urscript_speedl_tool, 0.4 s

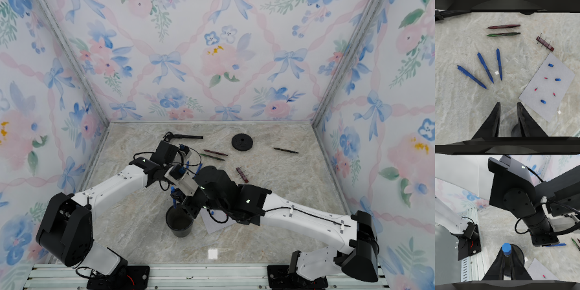R -117 601 298, -82 48 31, 39 9 92, 9. L -122 761 455, 37 84 39, 87 -16 -47, 28. Camera 888, 1 78 63, 100 -1 0

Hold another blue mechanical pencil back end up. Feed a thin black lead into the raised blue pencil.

speedl(in_tool([-0.068, -0.005, 0.059, 0.00, -0.03, -0.05]), a=5) # right
rq_move(255) # right
speedl(in_tool([-0.043, -0.025, 0.131, 0.19, -0.32, -0.06]), a=5) # left
rq_move(178) # left
